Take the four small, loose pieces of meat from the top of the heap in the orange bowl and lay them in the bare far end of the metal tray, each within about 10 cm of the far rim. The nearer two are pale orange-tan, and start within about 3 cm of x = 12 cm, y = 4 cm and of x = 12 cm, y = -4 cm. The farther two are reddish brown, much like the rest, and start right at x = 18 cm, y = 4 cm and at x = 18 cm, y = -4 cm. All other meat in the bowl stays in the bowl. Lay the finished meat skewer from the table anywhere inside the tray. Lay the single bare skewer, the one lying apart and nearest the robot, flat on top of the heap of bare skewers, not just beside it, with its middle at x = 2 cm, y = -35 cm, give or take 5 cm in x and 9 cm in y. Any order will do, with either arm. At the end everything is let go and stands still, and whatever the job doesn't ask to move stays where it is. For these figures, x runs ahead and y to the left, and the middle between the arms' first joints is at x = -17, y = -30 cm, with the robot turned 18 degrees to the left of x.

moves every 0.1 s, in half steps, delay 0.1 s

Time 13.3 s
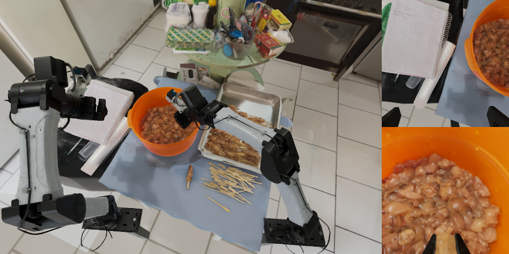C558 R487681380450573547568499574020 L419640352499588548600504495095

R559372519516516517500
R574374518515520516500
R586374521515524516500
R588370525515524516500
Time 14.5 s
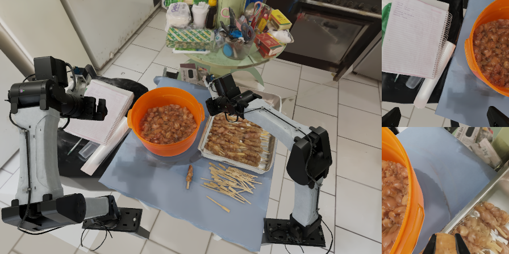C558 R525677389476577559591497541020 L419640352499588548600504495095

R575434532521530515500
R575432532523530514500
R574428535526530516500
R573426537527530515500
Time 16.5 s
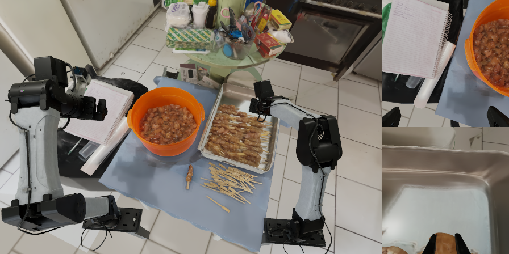C558 R587704404525580555594494467020 L419640352499588548600504495095

R556480553521526504500
R547480548519522503500
R532468541520516503500
R517462538520512503500
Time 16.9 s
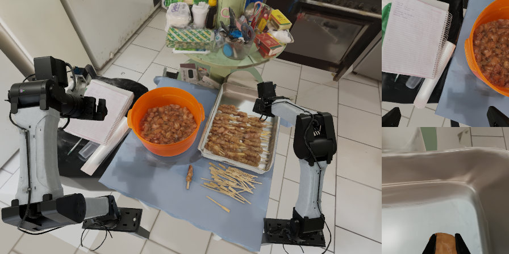C558 R594711407531581550590493457020 L419640352499588548600504495095

R508460536522508502500
R508468536520506503500
R506468532520504503500
R506474530519504503500
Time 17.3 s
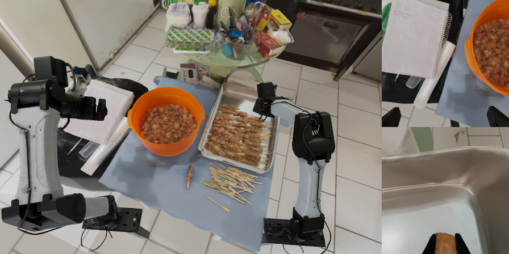C558 R595711408532579551589493454020 L419640352499588548600504495095

R505480528517502504500
R506486526516502502500
R505490524514502503500
R506496521514502503500
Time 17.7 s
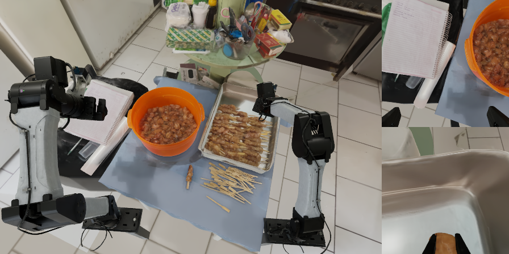C558 R595711409533578553588494454020 L419640352499588548600504495095

R506502519512502504500
R505500517512500504500
R506500515510500504500
R505500513508500503500
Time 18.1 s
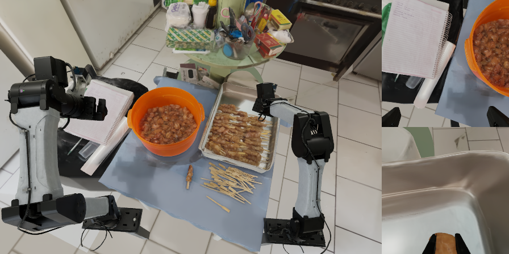C558 R595711410533577555588495453020 L419640352499588548600504495095

R504500511506500504500
R504500511506500504500
R504500511506500504500
R504500511506500504500
R504500511506500504500
R504496511506500504514
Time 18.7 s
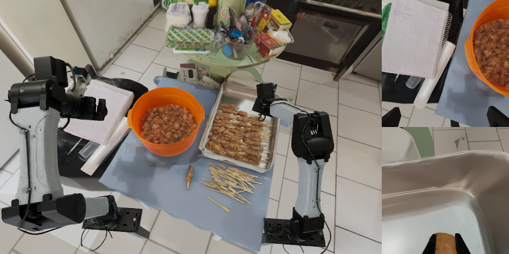C558 R595711410533576555588495453020 L419640352499588548600504495095

R504490511506500504513
R504478509504500505508
R500466506502498506500
R500442504502498506500
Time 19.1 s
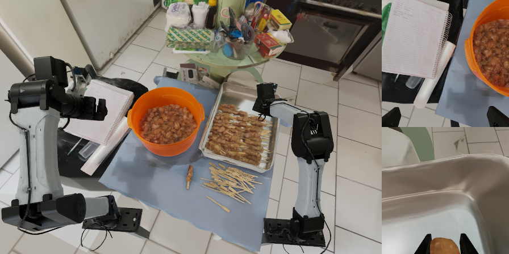C558 R595711411534576555588495452032 L419640352499588548600504495095

R498416505504498505500
R484396502507494506500
R467374503512490508500
R444360501517484510500
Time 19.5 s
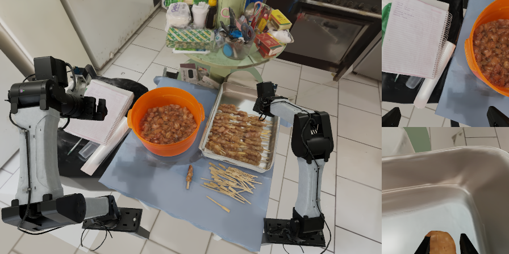C558 R596711408535580550588491453032 L419640352499588548600504495095

R452362509522486511500
R436358508523484510500
R431370500522482511500
R421374491518478512500
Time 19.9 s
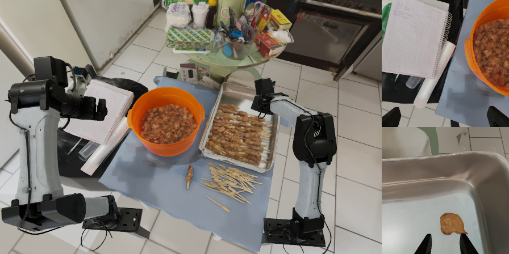C558 R588703406530580552590493458032 L419640352499588548600504495095

R413374487518476512500
R411376482518476512500
R412386479516476513500
R414392474513474512500
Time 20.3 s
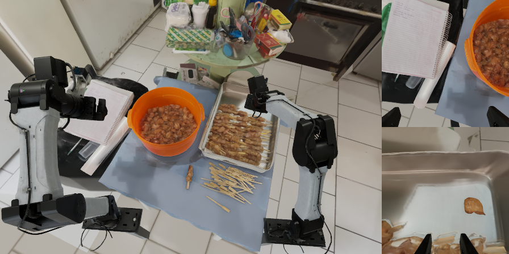C558 R575695403523580556595496468032 L419640352499588548600504495095

R416396473513474512500
R415396471513474512500
R413394470514474514500
R413394470512472514500
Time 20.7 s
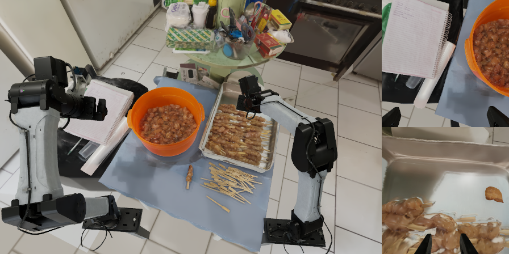C558 R563691398515581556598497478032 L419640352499588548600504495095

R413390472512472514505
R412386475513472516505
R411378477516472517505
R409370476516472519500
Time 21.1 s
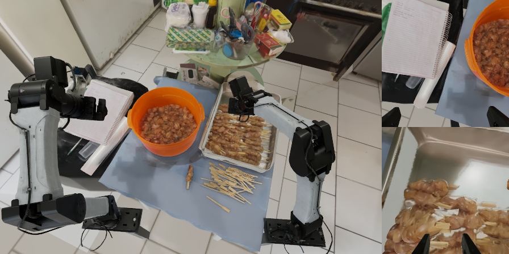C558 R551688392507584554600498490037 L419640352499588548600504495095

R409368476516472519500
R410368476514472520500
R412370475514472518500
R413376472511472517500
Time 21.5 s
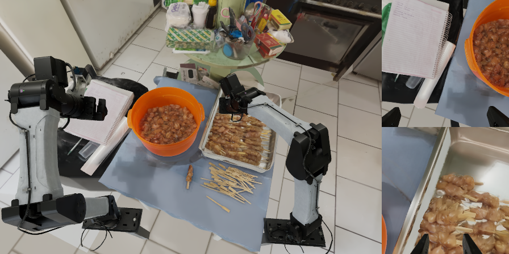C558 R537680389497584555600502502038 L419640352499588548600504495095

R415384470509472518500
R414398468507472517500
R413416466503470514500
R413430466500470511500
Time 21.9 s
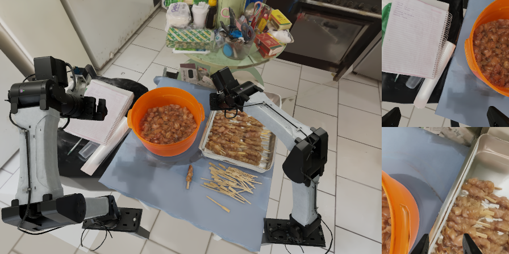C558 R524669385487582555599506514038 L419640352499588548600504495095

R412436462500470511500
R413438460500472511500
R415444459500472511500
R413448460501472513500
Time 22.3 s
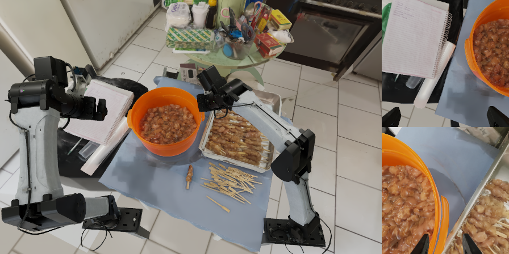C558 R511667380480584551596508526038 L419640352499588548600504495095

R415462459499472513500
R416472458499472513500
R417480460499472513500
R418486462501474513500
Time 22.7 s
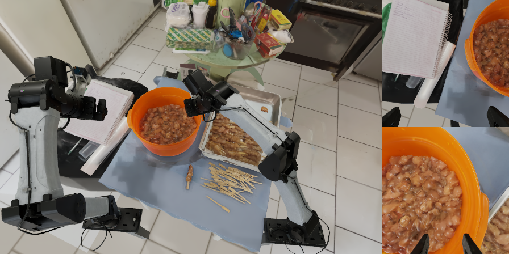C558 R499670375474586545593509536038 L419640352499588548600504495095

R419490466501474514500
R420494467501476514500
R422496473502476516500
R423494479505478517500
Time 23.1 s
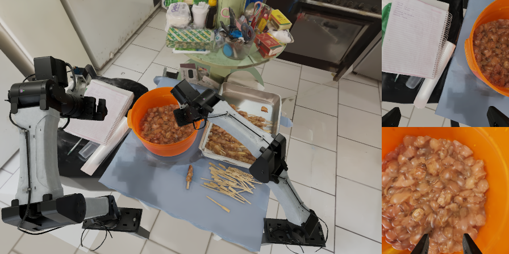C558 R489680369472588537589510544038 L419640352499588548600504495095

R439476488506482519500
R445472492507484519500
R448468495507486519500
R448468495507486519500
